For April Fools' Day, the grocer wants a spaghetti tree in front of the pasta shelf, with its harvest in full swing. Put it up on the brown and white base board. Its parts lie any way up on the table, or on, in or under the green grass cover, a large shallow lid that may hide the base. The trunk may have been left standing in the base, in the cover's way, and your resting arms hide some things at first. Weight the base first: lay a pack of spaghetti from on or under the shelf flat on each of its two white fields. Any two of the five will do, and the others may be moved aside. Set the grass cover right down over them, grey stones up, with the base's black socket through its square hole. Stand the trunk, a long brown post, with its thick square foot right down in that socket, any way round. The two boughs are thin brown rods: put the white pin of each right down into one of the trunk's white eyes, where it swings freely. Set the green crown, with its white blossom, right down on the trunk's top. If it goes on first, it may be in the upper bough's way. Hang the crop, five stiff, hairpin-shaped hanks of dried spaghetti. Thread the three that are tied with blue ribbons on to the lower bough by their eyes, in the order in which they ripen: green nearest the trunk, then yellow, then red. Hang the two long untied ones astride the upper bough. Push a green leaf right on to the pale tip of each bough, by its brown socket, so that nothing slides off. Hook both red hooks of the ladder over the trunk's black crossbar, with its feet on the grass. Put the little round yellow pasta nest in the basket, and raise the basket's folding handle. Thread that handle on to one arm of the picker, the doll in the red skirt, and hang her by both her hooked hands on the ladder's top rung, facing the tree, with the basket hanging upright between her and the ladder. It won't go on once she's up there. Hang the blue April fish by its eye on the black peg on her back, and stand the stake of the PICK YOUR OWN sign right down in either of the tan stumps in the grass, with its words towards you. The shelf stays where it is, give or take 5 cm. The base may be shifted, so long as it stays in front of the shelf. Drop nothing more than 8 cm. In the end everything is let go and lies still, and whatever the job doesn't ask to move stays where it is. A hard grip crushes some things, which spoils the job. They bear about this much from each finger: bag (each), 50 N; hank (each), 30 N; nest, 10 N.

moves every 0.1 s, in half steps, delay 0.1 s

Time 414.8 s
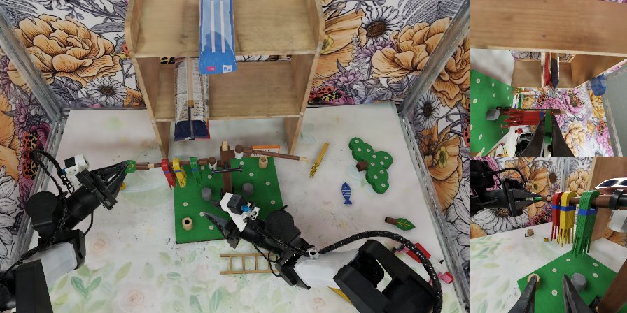C558 R486694335412506548548499588030 L439678355567495574494400499006

hold
hold
hold
hold
hold
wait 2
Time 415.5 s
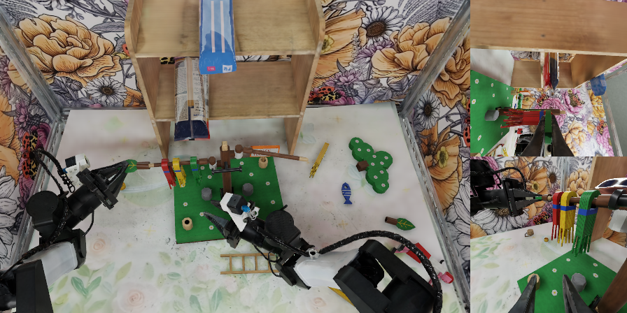C558 R486694335412506548548499588030 L439678355567495574494400499006

hold
hold
hold
hold
L504496502501496502500
L506494505503490500500
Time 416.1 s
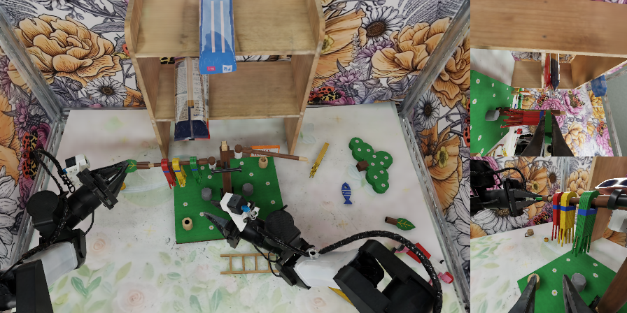C558 R486694335412506548548499588030 L439678355566495575493400500006

L516484501505490496500
L520472493510494493500
L516478488509496488500
L509488486508498487500
L506522488497500492500
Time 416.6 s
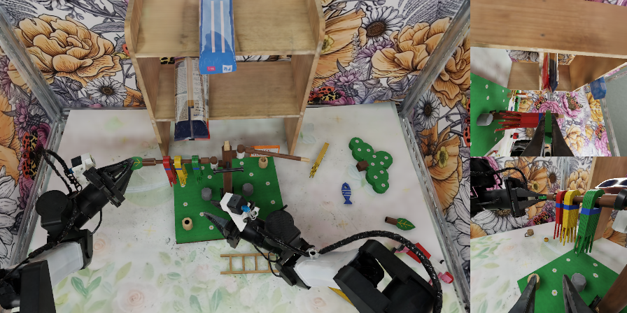C558 R486694335412506548548499588030 L442677356564493577490400499006

L507556492486500498500
L505556494486500501500
L507544490487502510500
L508534487489504518500
L509524486490506523500
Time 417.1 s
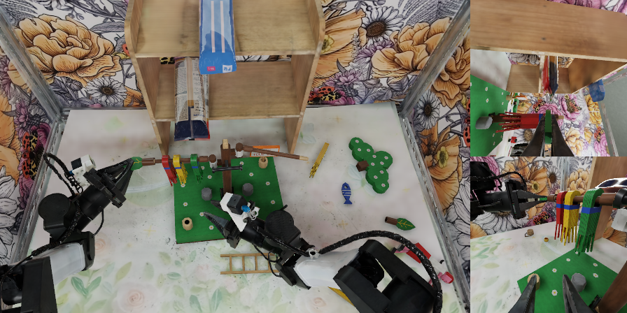C558 R486694335412506548548499588030 L441678357561493579490401499006

L509514486491506524500
L510488487499506516500
L509464486509506508500
L509476488507506500500
L507484490508506494500
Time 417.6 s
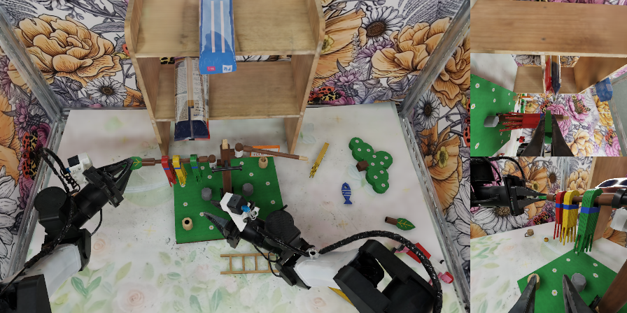C558 R486694335412506548548499588030 L441677356561499579498400500005

L507490490507506492500
L507498490505506494500
L510510490502506496500
L510516487499506496500
L512520486498508497500
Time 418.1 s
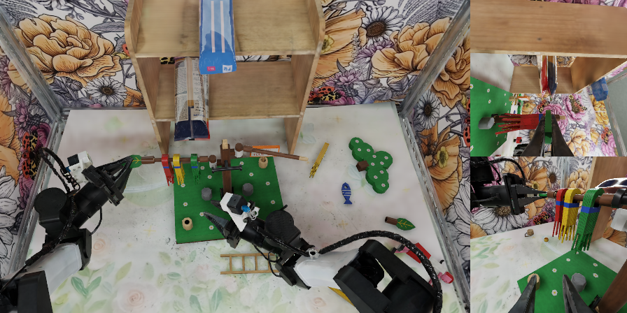C558 R486694335412506548548499588030 L442676357562496579495400498005

L510518487498506497500
L509514486499506498500
L508510487
L508508487
L508508487
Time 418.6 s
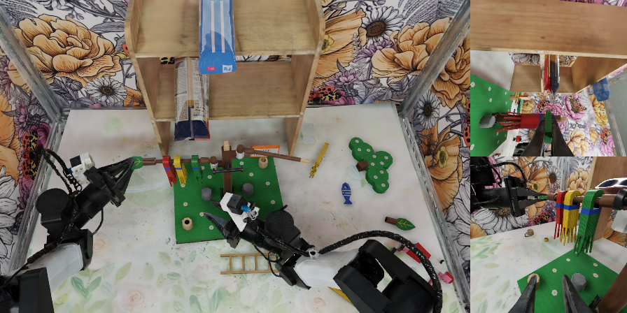C558 R486694335412506548548499588030 L442677357562496578494400500005

L508508487
L506508488
L506506491
L505508494
L505508496
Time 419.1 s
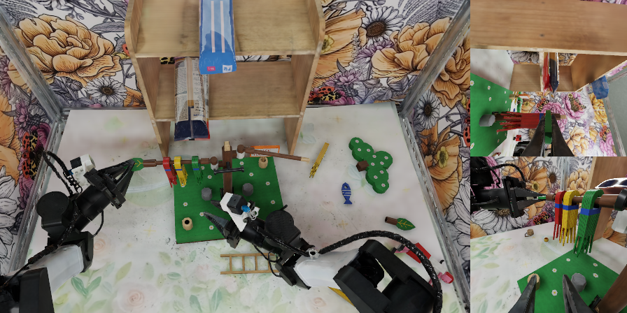C558 R486694335412506548548499588030 L442677356562495578494400498005

L505508496
L503508498
L503508498
L503508498
L502508499
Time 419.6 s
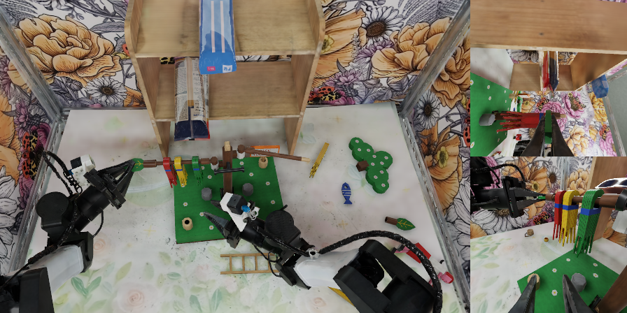C558 R486694335412506548548499588030 L443677355563495577494400498005

L502508499
L502508499
L502508499
L503506500
L503506500
L503506500
L503506500
L503506500
L503506500
L502506499
L502506499
L503506500
L502506499
L502506499497500500538
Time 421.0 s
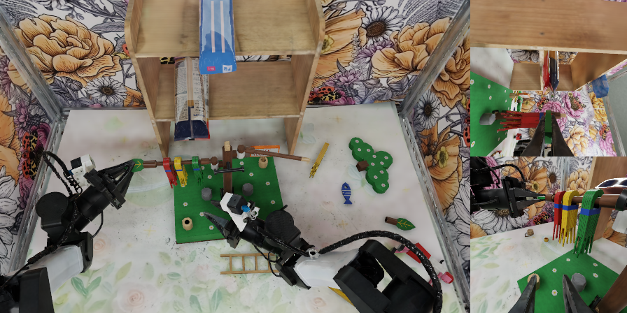C558 R486694335412506548548499588030 L443677355563495577494400498005

L502504499497500500538
L495494504503498500523
L483470510514492502500
L483466510517490502500
L486466511515492504500
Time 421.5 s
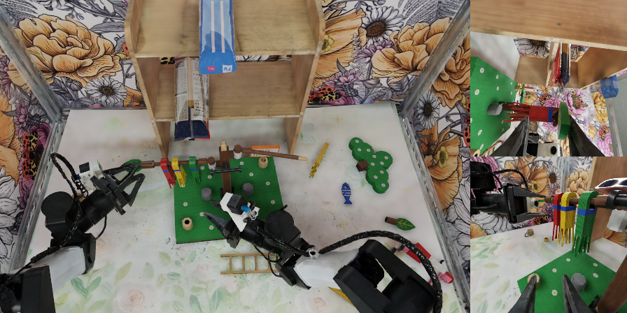C558 R486694335412506548548499588030 L445682354567500574493400506042

L487470510514492502500
L487474510511494502500
L489478506508494501500
L494486505506496501500
L497494502
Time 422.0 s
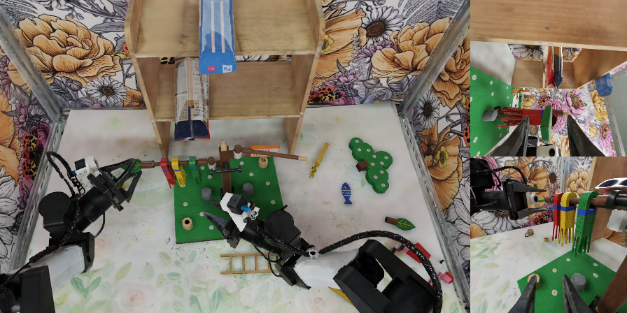C558 R486694335412506548548499588030 L444679355565496576494400500042

L500496500
hold
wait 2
L492500476500506500500
L482500453501510502500
L461516444498504507500
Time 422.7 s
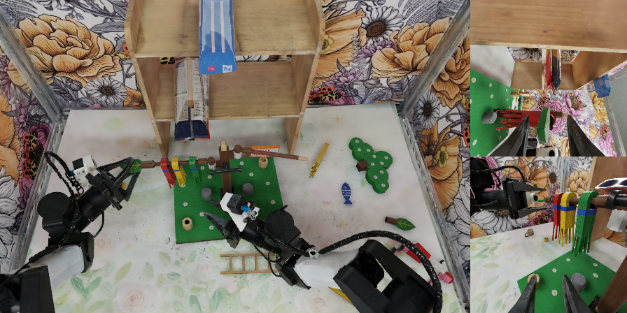C558 R486694335412506548548499588030 L442678355564495577494400499042

L454538442493498510500
L451552474491490522520
L448562507489484528520
L456564538489484538511
L456558558491486544500
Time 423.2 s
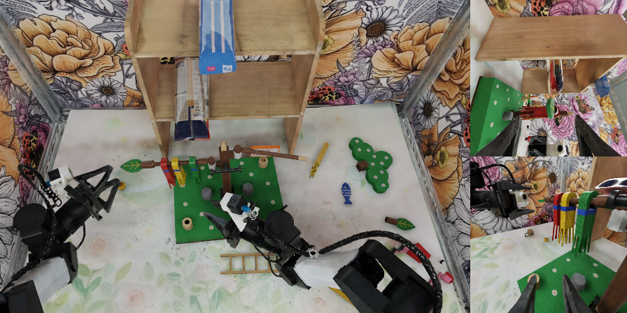C558 R486694335412506548548499588030 L431680350558501582506400497061

L454562569489486548500
L454578565484486549500
L455586556480488550500
L457586550480490553500
L461582542478494554500
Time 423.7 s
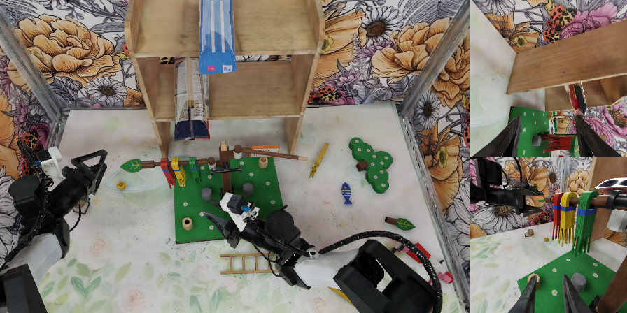C558 R486694335412506548548499588030 L421685364546516587537407498061

L464582535475498554500
L466584528472502553500
L467586522472506553500
L471588514470508553500
L475588506468512551500
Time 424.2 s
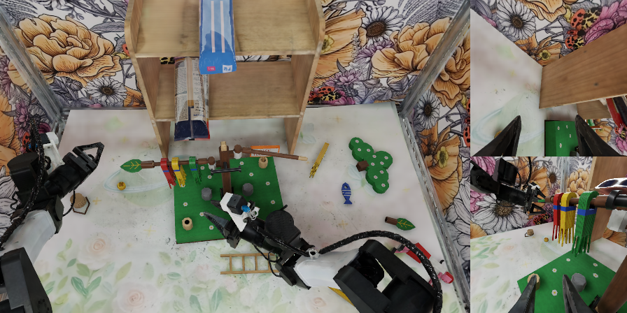C558 R486694335412506548548499588030 L413692373534536587566425505061

L478584501467514550500
L478580497467516550500
L480580490466520548500
L482578486465522546500
L486578481462526543500
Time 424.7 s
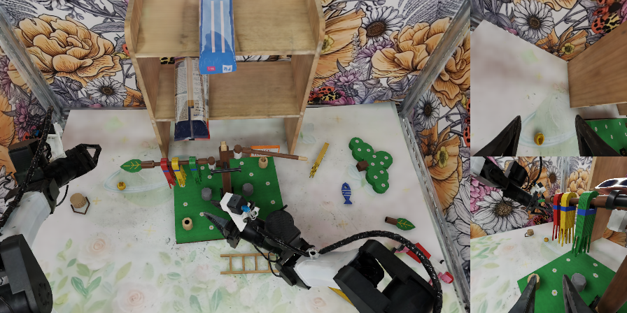C558 R486694335412506548548499588030 L406699377524555580587451507061

L488576477461528542500
L490574470460530540500
L492572463460532540500
L494570459460534537500
L496568458459536536500
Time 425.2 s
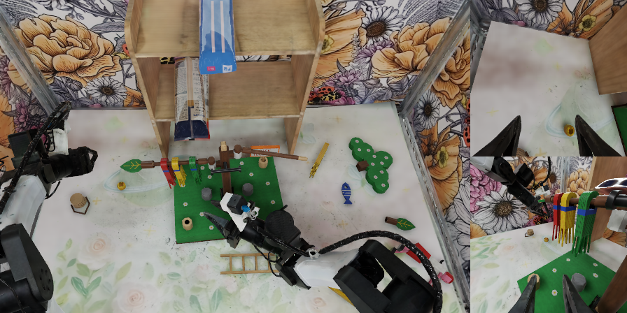C558 R486694335412506548548499588030 L401705376516572568598479499061

L496566455457538532500
L498562451456538531500
L502560446456540528500
L504558442455542526500
L504556439454544525500
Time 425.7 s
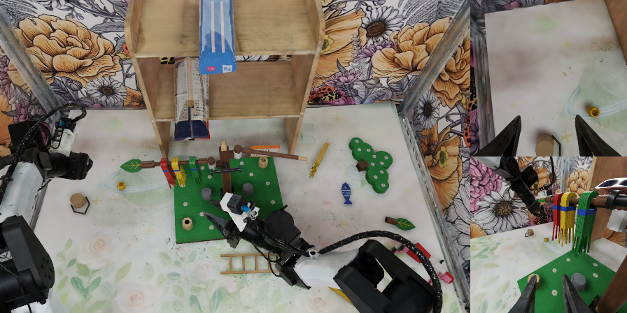C558 R486694335412506548548499588030 L396709373509584553598502480061

L506552438454544522500
L508550434452544519500
L510546430450546517500
L512544429451546514500
L512542426450548513500
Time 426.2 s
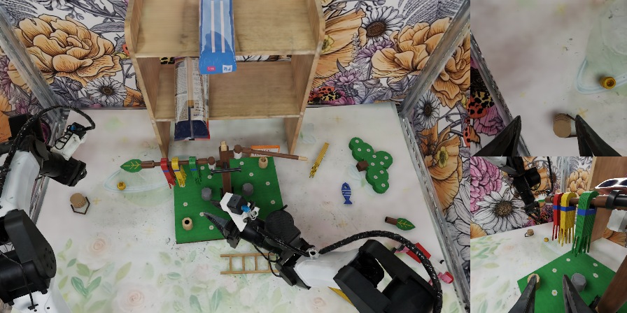C558 R486694335412506548548499588030 L393711368504593536589514456062

L512538423448548511500
L512536423450546510500
L517534430457536502500
L518532434458532501500
L517530440462530499500
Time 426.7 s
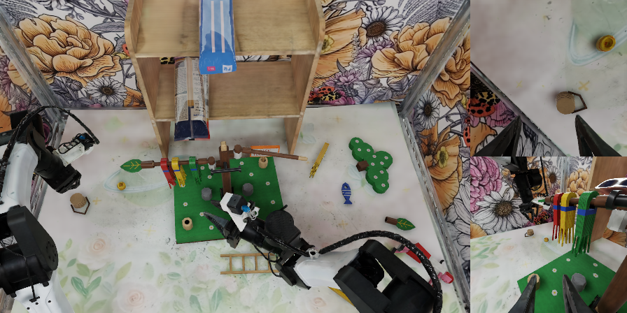C558 R486694335412506548548499588030 L391711362499598520573514433062

L515528444462528499500
L515528444462528499500
L516526445462528499500
L518526451466522498500
L522526459471518494500
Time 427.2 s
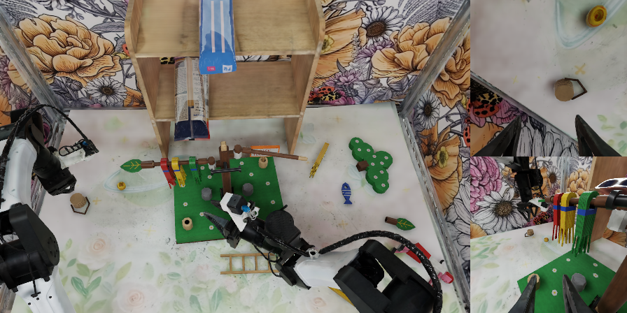C558 R486694335412506548548499588030 L389710359496599511561511421062

L522528463474510492500
L522528463476506491500
L522530463477504490500
L522530463478502491500
L524528465478500491500
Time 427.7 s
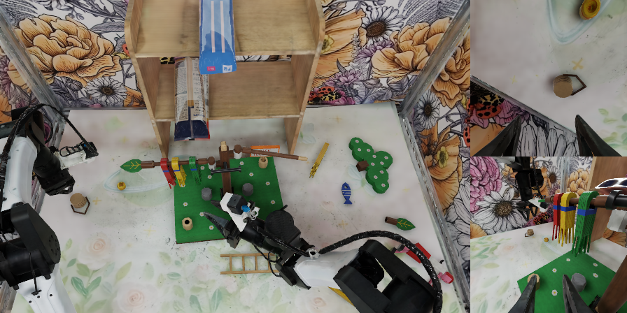C558 R486694335412506548548499588030 L389710359495600509556510418062

L523526468481500492500
L520522473484500492500
L512514479488500494500
L506508485492498496500
L504504492
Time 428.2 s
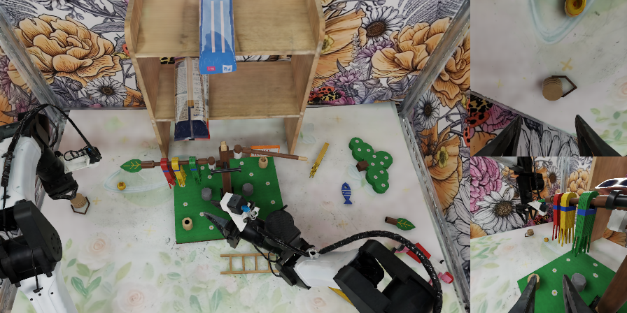C558 R486694335412506548548499588030 L391713355498600501555502417062

hold
hold
hold
hold
L496518515508502501500
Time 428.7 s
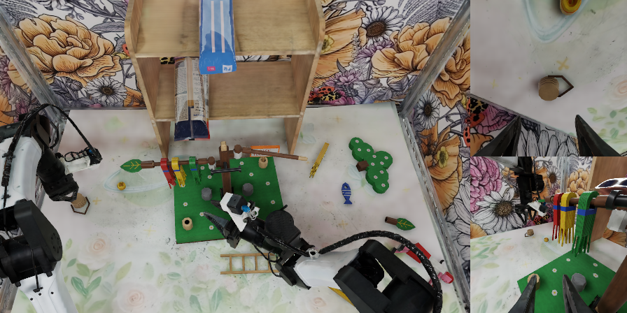C558 R486694335412506548548499588030 L392714354499600499556500417062

L495538526514504502500
L496534528514504502500
L495528526514504502500
L494522522512504503500
L497526512508504501500
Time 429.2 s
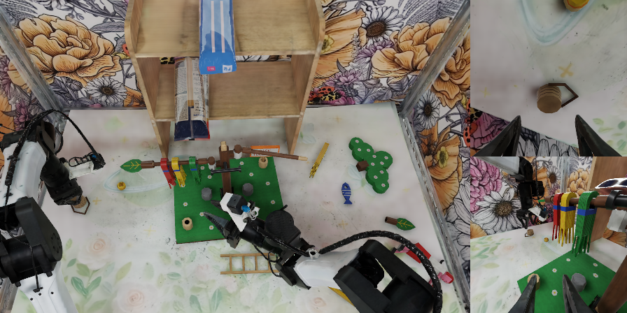C558 R486694335412506548548499588030 L392721355499600500556501417062

L497522510507504502500
L497516512508502501500
L495514514507502502500
L495508514507502502500
L497506510506502501500
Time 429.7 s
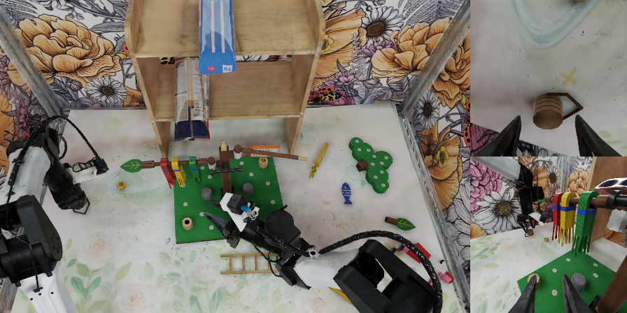C558 R486694335412506548548499588030 L392726354499600500556501417062

L500512503
L500514500500502500500
L501512502
L499504506
L499504506
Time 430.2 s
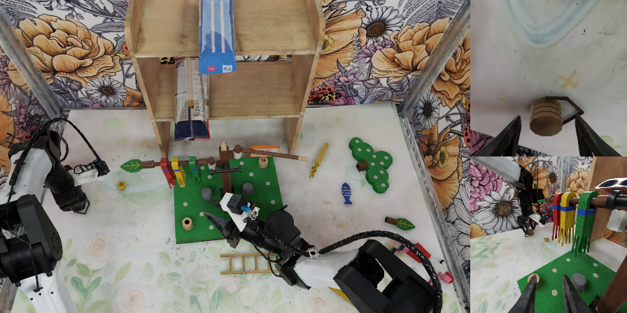C558 R486694335412506548548499588030 L392728354499600500556500417062

L499502506503502500495
L498502507503502500495
L498502507503502500492
L499502506503502500492
L498502504502502499492
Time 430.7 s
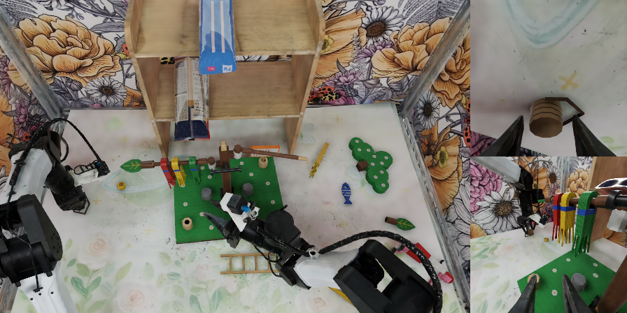C558 R486694335412506548548499588030 L392728354499600500556501417054

L500502503500502500492
L501500502500502500492
L500498503500502500493
L500496503
L500496503
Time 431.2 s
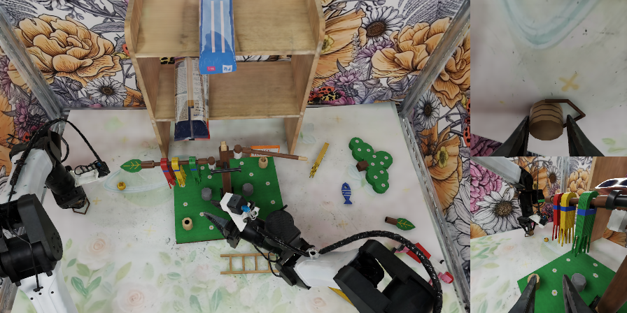C558 R486694335412506548548499588030 L392729354499600500555500417041

L500496503
L498496504
L498496504
L498496504503500500495
L500498503502500499495
L498498501500500500492
L500498500500500500492
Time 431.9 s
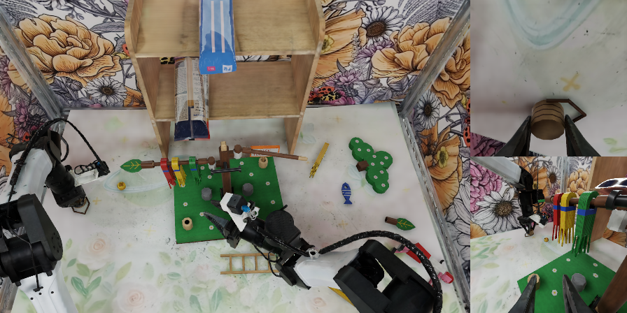C558 R486694335412506548548499588030 L392729355499600501555501416037

L500498500500500500495
L500500497500500500495
L500500497500500500506
hold
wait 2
R510516487488496497540 L508478491496500495500
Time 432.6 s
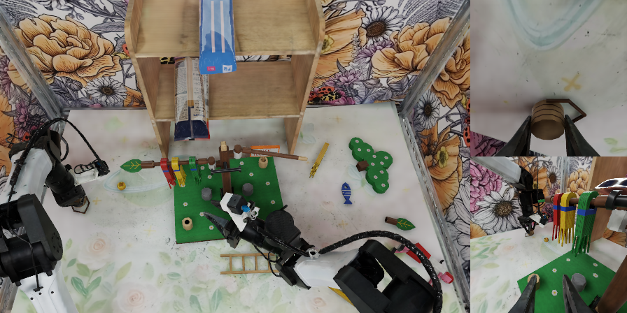C558 R486694335412506548548499588030 L392729355499600501555501416036

R524532475475492494540 L516454485496502491500
R537544462467488492523 L526430501508504487500
R546554455463488490500 L533412520524506485500
R535546466470490493500 L527422520525504486500
R534548465468490491500 L538424497525504486500
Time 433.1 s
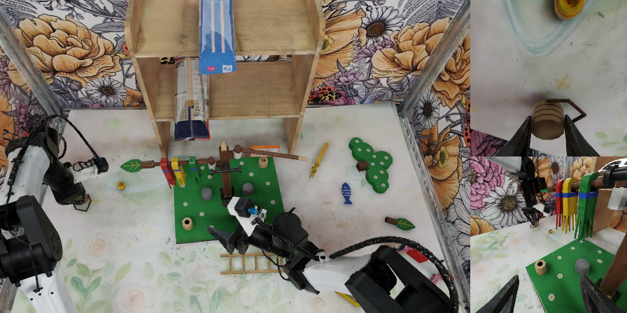C558 R490698331411513543545507589072 L395724355505600503553500415036

R536546461468490491500 L552436469520504483500
R546552455464488489500 L565446446516506478500
R537544462470490493500 L552452463517506482500
R542546459465490494500 L553454468520506483500
R551552452460490493500 L556458465520506480500
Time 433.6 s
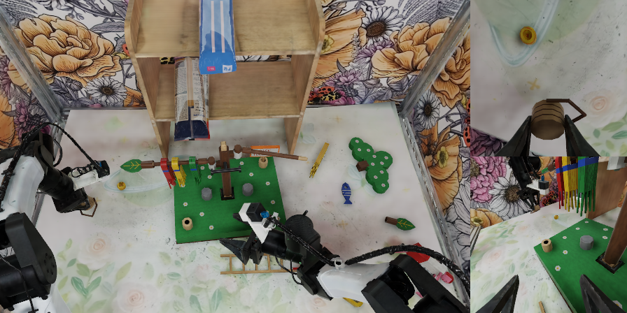C558 R497703326410522537541518589072 L404715347516598510552500414036

R563554448457492492500 L563458458519506478500
R560542450455492496500 L569452458522506476500
R554536452453492500500 L573450460524506475500
R544530455456492501500 L568454464521506474500
R534520462456494505500 L570456463521506474500
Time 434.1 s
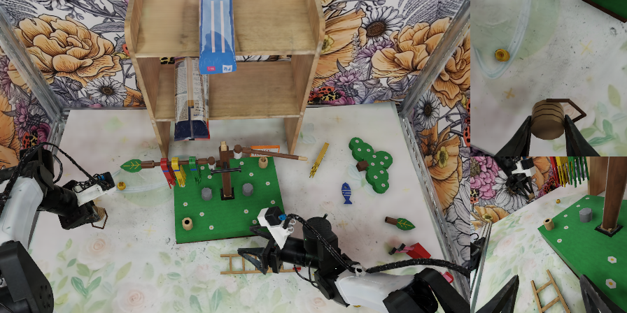C558 R508708320410530531540534585072 L415710336529594516550500413036

R523510468456494508500 L572456459521504472500
R521502472456496511500 L577456452520504470500
R515506476463496508500 L557460470518504477500
R507496480466496511500 L558460471518502477500
R501488482466496515500 L564464465518502474500
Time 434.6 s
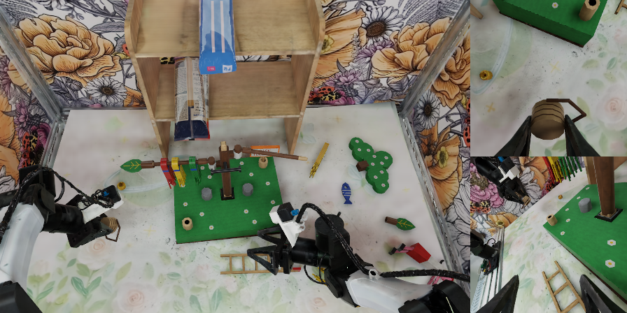C558 R512706318408529526537551578072 L426705327542588523548501412036

R499476488466496518500 L576462451517502470500
R498480491474496515500 L558462467516500475500
R496468495473496518500 L562456476520500473500
R494458499471496522500 L569456478522498469500
R494452502472496523500 L571456474522500469500
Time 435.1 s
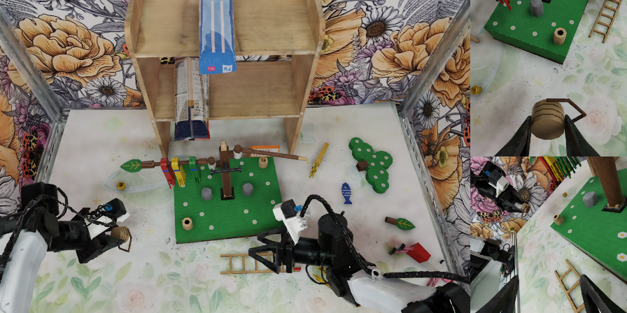C558 R513703316406525521533566568072 L436700319553579530547502412036

R493444500469496526500 L583440488528500464500
R492438499464496529500 L592428503534500459500
R493434500463496530500 L600428513535502456500
R492436503464496529500 L594428519533504458500
R494444502469496526500 L579432526530504463500
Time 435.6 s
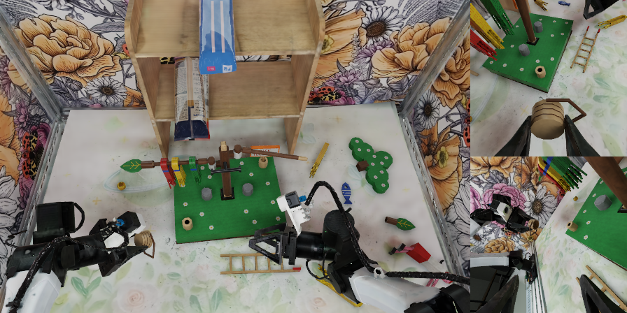C558 R511694317403514518521582554072 L452693314567563539545507411036

R493444500466496525500 L578434527530506463500
R493444500465496526500 L581430524531506464500
R494454502470498523500 L566436521529506468500
R494456505470498523500 L564428525532504469500
R493458508465500524500 L565426526533502468500
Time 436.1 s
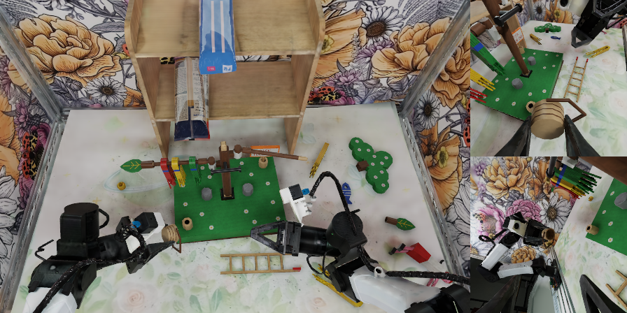C558 R510684317401502516508592538072 L467687316579546542542509410036

R493462508464500522500 L574428519534504465500
R493466508466500521500 L576428515534506465500
R491476504474498515500 L566430521532502466500
R489488506478498511500 L558432524530500470500
R490496507485500506500 L550440523527498472500
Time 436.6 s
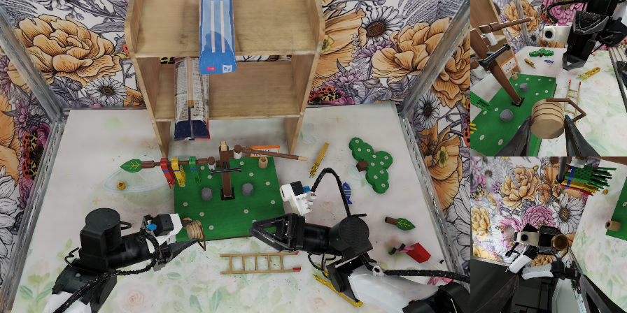C558 R510677316401493515496598522072 L482682316588527539537511408036

R494502509491500504500 L546444521525496474500
R496504511494502502500 L537448520524496475500
R496506511 L532450519522496479500
R496506511 L518452517520494483500
R497506510 L516452515520494483500
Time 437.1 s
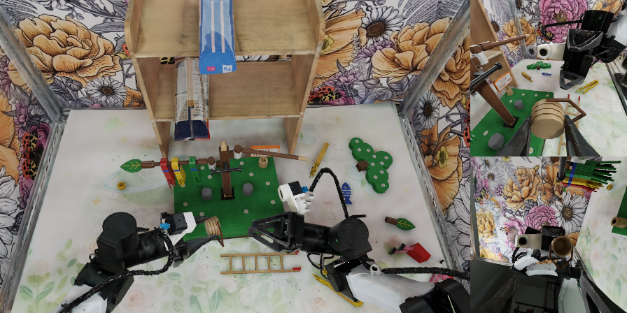C558 R509676316401491514494598517072 L491680317591516537535512407036

R498502507 L515456514518494484500
R498502504 L514462512516494485500
L512470509514496489500
L510474507513496490500
L512480506511498492500
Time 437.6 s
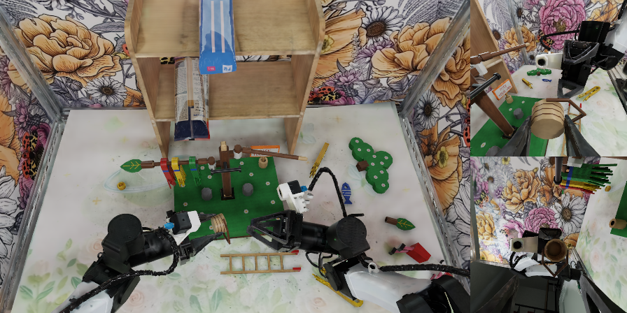C558 R509677317402491515494598516072 L494678318592512537535513407036

L509480506511498492500
L505478506511496492500
L502474506511496492500
L500472507511496492500
L500474507511496492500
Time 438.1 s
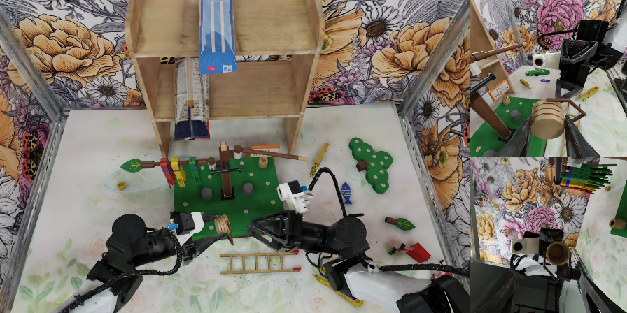C558 R509677317402491515494598516072 L495679317593511535534513407036

L500474507510496493500
L499476506511496494500
L498480504509496496500
L500486503506498498500
L500490500
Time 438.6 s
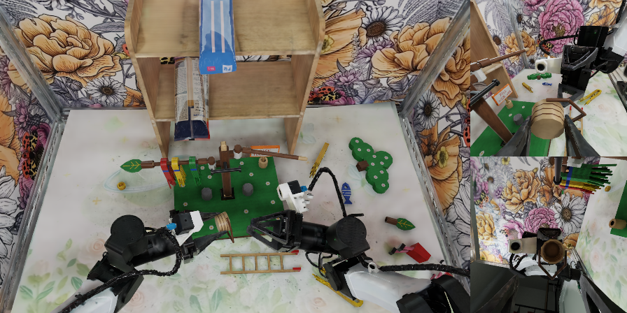C558 R509677317402491515494598516072 L495676318593508537535516408036

L500494500
L499496498
L499496498
L499496498
hold
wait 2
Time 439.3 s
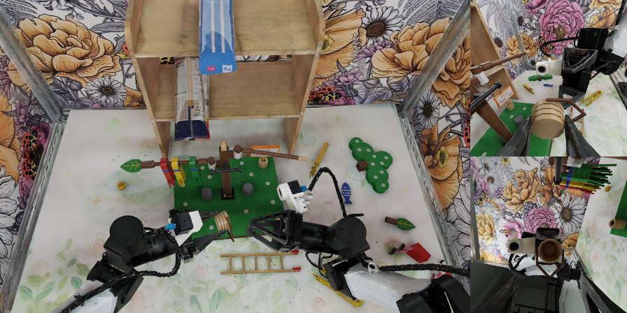C558 R509677317402491515494598516072 L495675318593507537536517408036

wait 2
R483500510498508501500
R464500519494514502500
R470500520494514502500
R472502519494512502500
R474506515494510499500
